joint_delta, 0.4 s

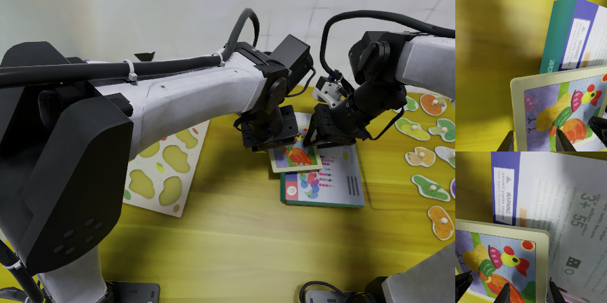R joints 1 106 71 -58 -20 -6, 316 -169 59, -5 34 -94, 10 -93 -34, 31. L joints -41 116 86 -46 12 -50, 305 -85 64, 5 -31 -95, 12 -94 32, 35. Camera 52 0 549, 44 3 -90, 4 -100 -1

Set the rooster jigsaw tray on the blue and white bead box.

R508524474536452500500 L491522492533522501501
